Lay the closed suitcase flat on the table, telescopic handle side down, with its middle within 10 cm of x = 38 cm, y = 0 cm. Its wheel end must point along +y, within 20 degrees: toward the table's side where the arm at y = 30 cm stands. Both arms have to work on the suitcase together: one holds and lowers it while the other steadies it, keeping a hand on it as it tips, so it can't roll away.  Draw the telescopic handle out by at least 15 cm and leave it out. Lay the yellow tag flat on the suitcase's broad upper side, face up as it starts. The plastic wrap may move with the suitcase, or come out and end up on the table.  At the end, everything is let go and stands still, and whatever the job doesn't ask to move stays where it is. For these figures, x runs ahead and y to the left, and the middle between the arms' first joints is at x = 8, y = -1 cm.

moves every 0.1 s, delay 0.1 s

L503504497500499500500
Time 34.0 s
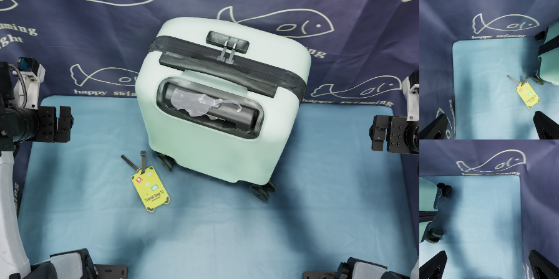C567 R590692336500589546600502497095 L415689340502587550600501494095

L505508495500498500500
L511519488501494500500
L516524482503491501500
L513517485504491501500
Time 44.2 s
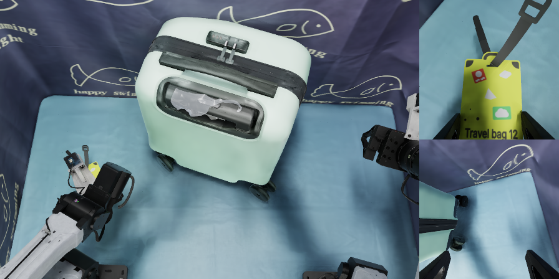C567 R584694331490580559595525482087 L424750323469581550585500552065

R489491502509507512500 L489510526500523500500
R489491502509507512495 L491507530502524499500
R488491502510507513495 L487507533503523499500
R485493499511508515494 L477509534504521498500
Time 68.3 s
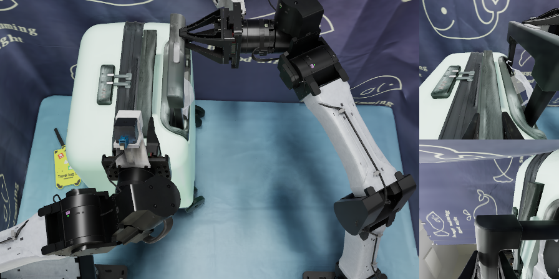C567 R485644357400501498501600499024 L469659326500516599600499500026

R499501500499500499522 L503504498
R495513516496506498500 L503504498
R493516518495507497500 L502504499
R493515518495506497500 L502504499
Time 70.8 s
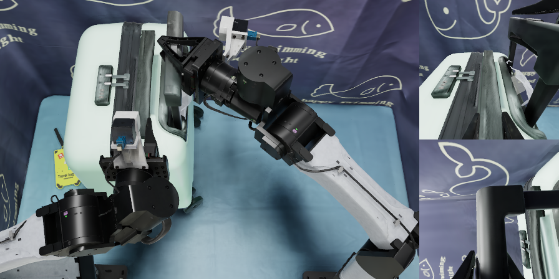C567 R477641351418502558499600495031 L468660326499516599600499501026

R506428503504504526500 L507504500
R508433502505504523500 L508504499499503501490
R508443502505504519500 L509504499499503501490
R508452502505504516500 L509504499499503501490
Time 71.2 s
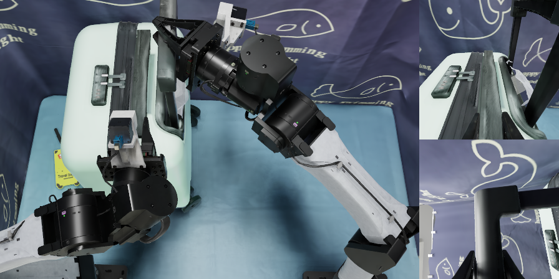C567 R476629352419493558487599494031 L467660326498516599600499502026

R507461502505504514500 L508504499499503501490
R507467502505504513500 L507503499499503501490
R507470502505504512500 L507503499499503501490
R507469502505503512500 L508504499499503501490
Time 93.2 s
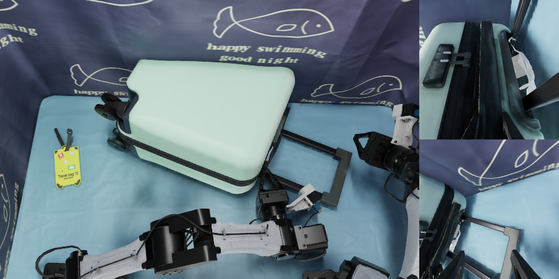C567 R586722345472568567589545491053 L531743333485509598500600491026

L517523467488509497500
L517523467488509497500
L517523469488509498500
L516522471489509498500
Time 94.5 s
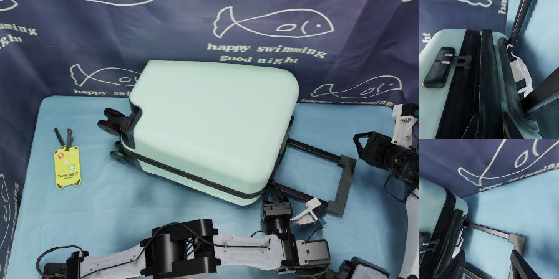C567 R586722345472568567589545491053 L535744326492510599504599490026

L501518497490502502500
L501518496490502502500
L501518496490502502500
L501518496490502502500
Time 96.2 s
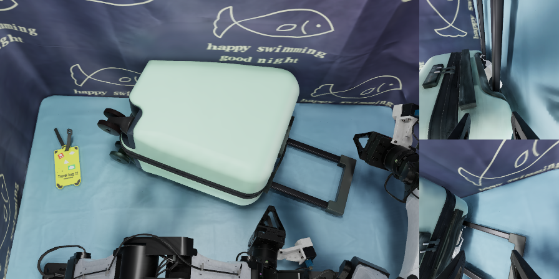C567 R586722345472568567589545491053 L534748308519526595485596476046

L499429498502510483500
L496428502499506480500
L491432507494501475500
L485437510491497473500
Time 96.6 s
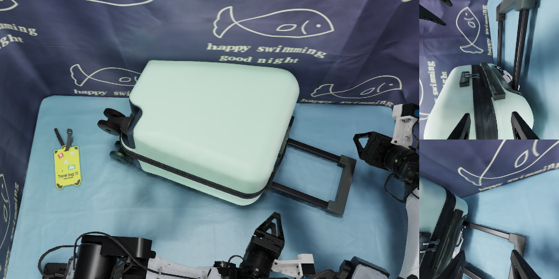C567 R586722345472568567589545491053 L534731301540525588491597476046

L480444512488495473500
L477448512487494473500
L472453513486493474500
L467456515485491475500
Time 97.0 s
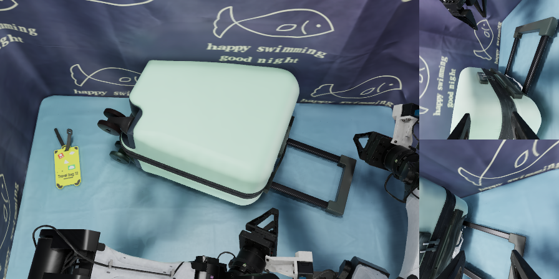C567 R586722345472568567589545491053 L531714298550527583512592463046

L459465519484489478500
L452474523483486481500
L456482525485486484500
L453486526485485486506
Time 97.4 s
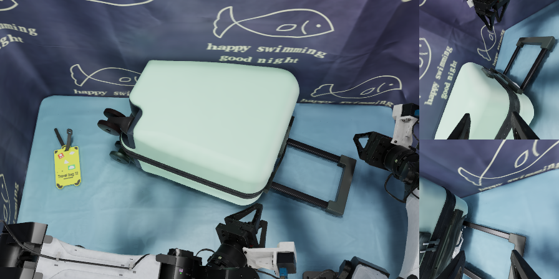C567 R586722345472568567589545491053 L522703297555531578528580448046

L451488529485484487506
L453487528487484488500
L451484527486484486500
L450484526486483486500
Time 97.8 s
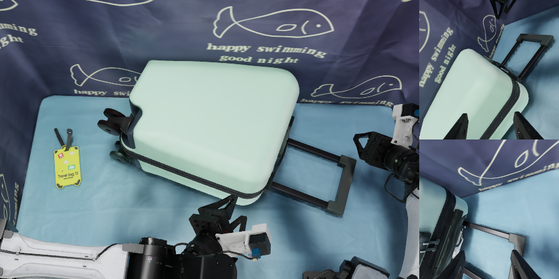C567 R586722345472568567589545491053 L511700300554539575538568437051

L454485526487484487500
L452484526487484487505
L452483525486484486506
L455482524487484487500
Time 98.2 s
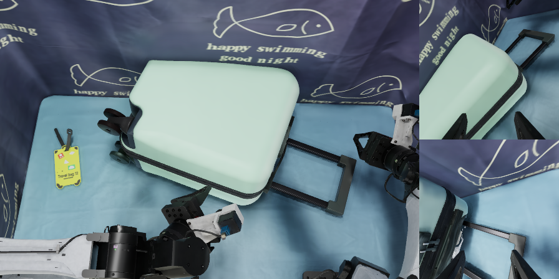C567 R586722345472568567589545491053 L499697303552546572548554431054

L454484525489482486505
L453486527489481487505
L452488528490480487500
L450491529491480487505
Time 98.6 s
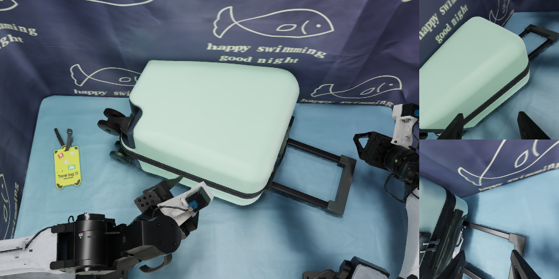C567 R586722345472568567589545491053 L486696307549553570559540429060

L450494527491480488505
L450497527491480489500
L450501526491481490506
L451503525491481491506
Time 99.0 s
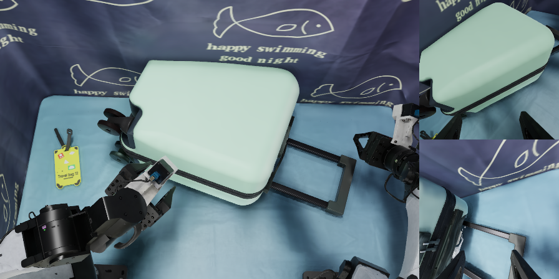C567 R586722345472568567589545491053 L472695314543556570572525435066

L452503524491482491500
L454503523492484492500
L455503523493486492500
L457505523494488493500
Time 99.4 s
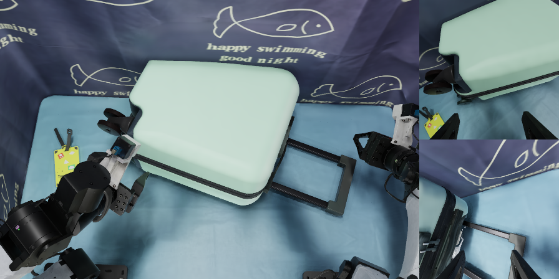C567 R586722345472568567589545491053 L457698320536561570585511448070

L461507523496490494500
L467506522499492495500
L473506522500494497500
L476502522502494498500
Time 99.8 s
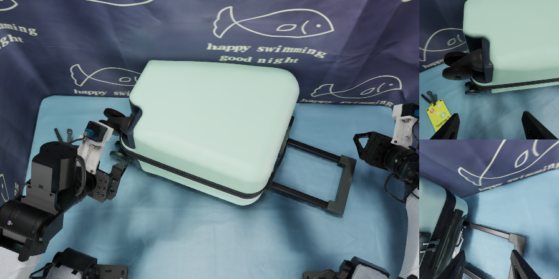C567 R586722345472568567589545491053 L446702325531566568590501457070

L478498523504494499500
L481494519506494500500
L481493519506494500500
L480493518506493500500
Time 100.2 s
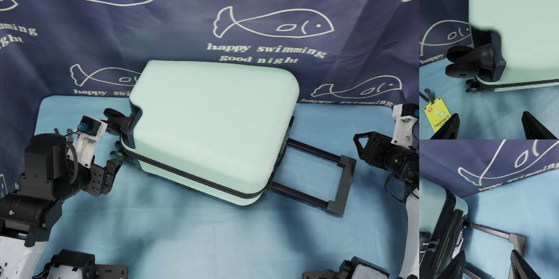C567 R586722345472568567589545491053 L443705328533568566590498457070

L478494519506492501500
L478495518505492501500
L478494518505491501500
L477494518505491501500
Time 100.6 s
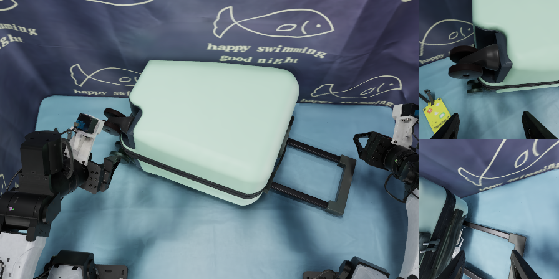C567 R586722345472568567589545491053 L441706330533568565591496458070

L478494517506491502500
L479493516506492502500
L481492514506492502500
L482491514506492502500
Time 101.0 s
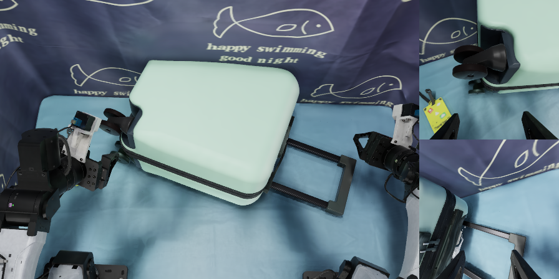C567 R586722345472568567589545491053 L440707331533568565591495459070

L482491513506492503500
L482491513506492503500
L482491513506492503500
L484492511505493503500
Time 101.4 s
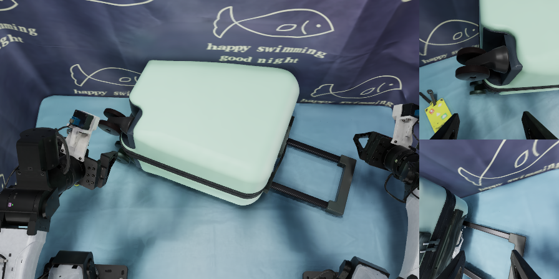C567 R586722345472568567589545491053 L439707332532567567592496460070

L489494508503495502500
L493496504502497502500
L496497502
L498497500
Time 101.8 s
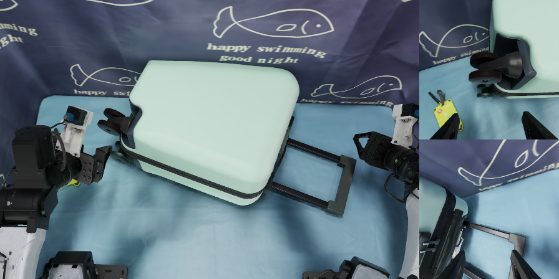C567 R586722345472568567589545491053 L436706335528566570594498465070

L499498500
L500498500
L501498500
L501498500
L501498499
L501498500
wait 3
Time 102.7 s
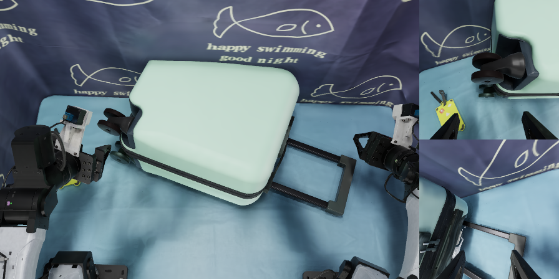C567 R586722345472568567589545491053 L436705335527565571594499465070

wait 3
L502504504
L503508509
L505516521501501499505
L508525530501501499505
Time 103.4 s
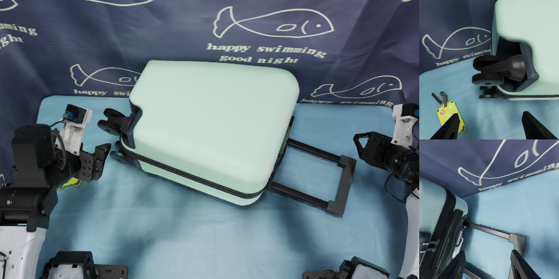C567 R586722345472568567589545491053 L436705336527565572594500465071

L507525524
L507523522
L505519522
L506517521
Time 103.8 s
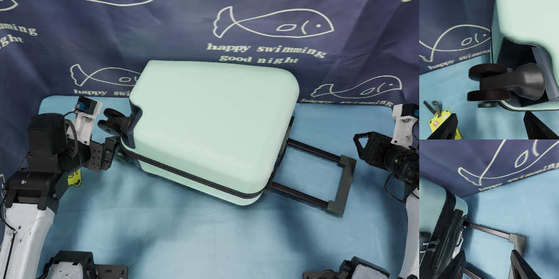C567 R586722345472568567589545491053 L438712344528566570593499464074

L505521519
L504518513
L505512512
L505506509503500498485
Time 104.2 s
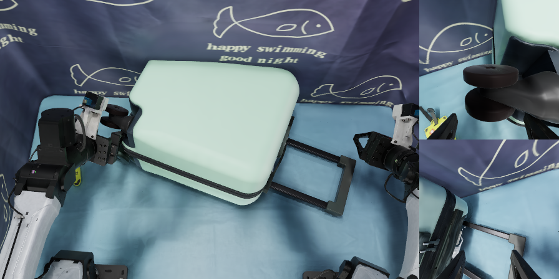C567 R586722345472568567589545491053 L439717348527567569593500464074

L505503508503501498485
L504502506503501498491
L504503504502501498500
L504503504
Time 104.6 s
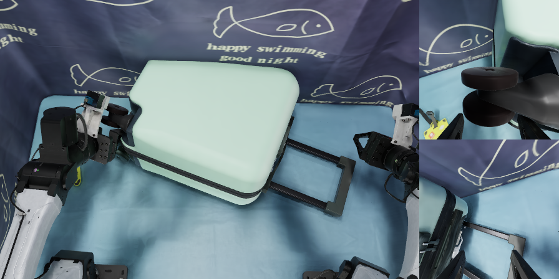C567 R586722345472568567589545491053 L439717349527566570594500465060

L504503504
L504502503502501498469
L503501502501501498469
L503500500501501499483
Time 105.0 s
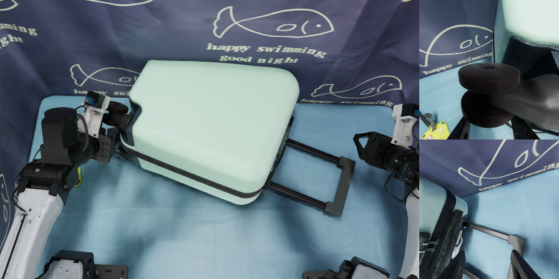C567 R586722345472568567589545491053 L440718350527565571593499465038

L502499500
hold
hold
L501499499
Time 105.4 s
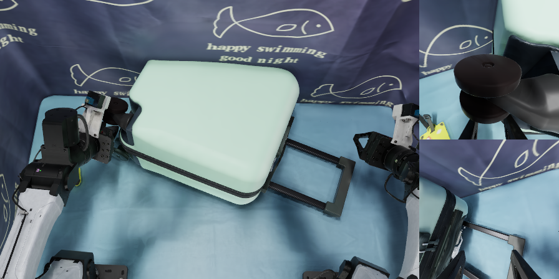C567 R586722345472568567589545491053 L440719350528565571594499465030

L501498500
L501498497500500500500
L501498495500499500500
L501498489500497500500
L500498484500494500500
L498498477500491501500
L494502472498487501500
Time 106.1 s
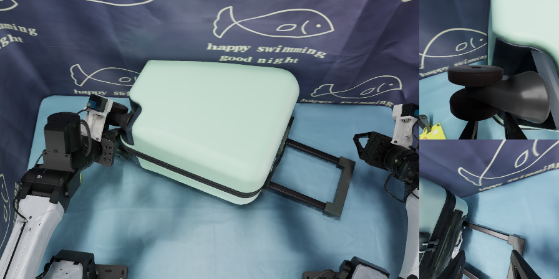C567 R586722345472568567589545491053 L443716348529562573593498464030

L492508467495484502500
L489514463492481503500
L488518462491479503500
L485520462490478504500
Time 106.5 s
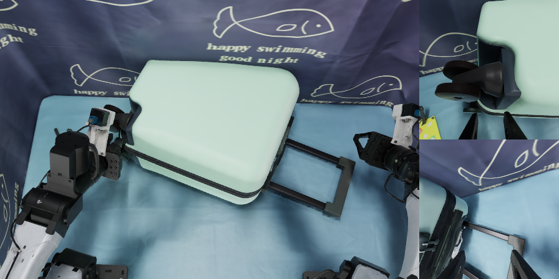C567 R586722345472568567589545491053 L447712339527557577595497469030

L480521472490480505500
L478520476491480506500
L478519477492480506500
L481518477493482507500
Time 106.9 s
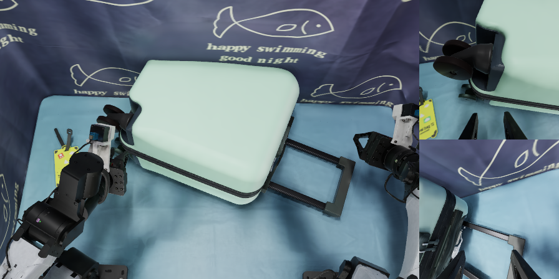C567 R586722345472568567589545491053 L449712331521558578597494478030

L480516479494483507500
L477514483494483508500
L476513486495484508500
L477510487496485508500
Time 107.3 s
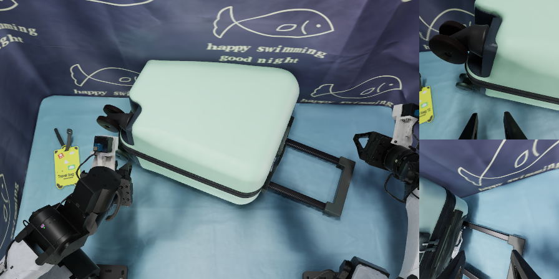C567 R586722345472568567589545491053 L450715325517561577599492485030

L478507491497487508500
L479506491497488508500
L480504491498488508500
L481503491498489508500
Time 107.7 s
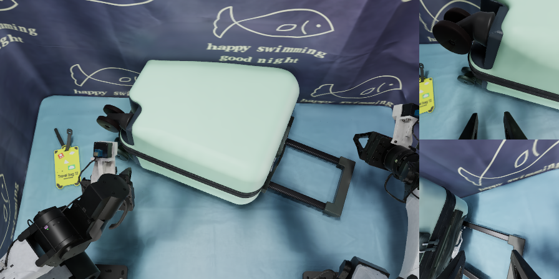C567 R586722345472568567589545491053 L450717323512563577599492490030

L480501494499490508500
L478499497500491508500
L479498498500492508500
L480498498500493508500
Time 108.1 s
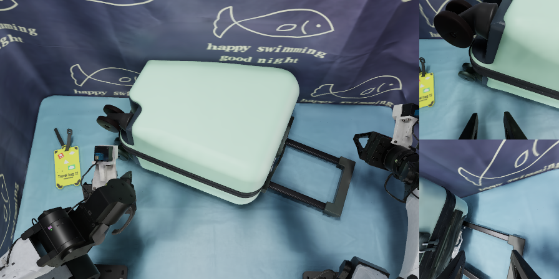C567 R586722345472568567589545491053 L450718321510564577599492494030

L481498498500494508500
L483499498500495507500
L487501498499496506500
L491502498499498505500
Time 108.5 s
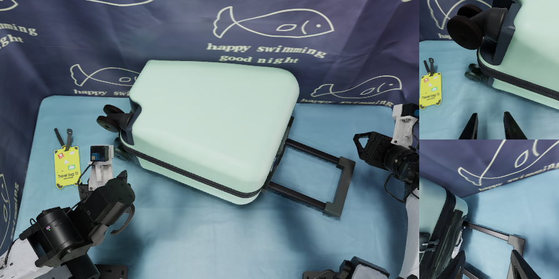C567 R586722345472568567589545491053 L447717321505563577600496497030

L495501499499499503500
L498501500
hold
hold
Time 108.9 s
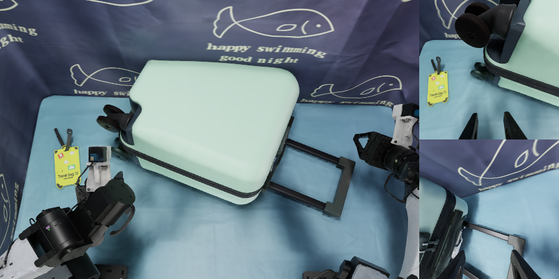C567 R586722345472568567589545491053 L445717321501564577600499499030

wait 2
L501498502499499498500
L500497503497497496500
L498492506494493492510
L496490507491490489510
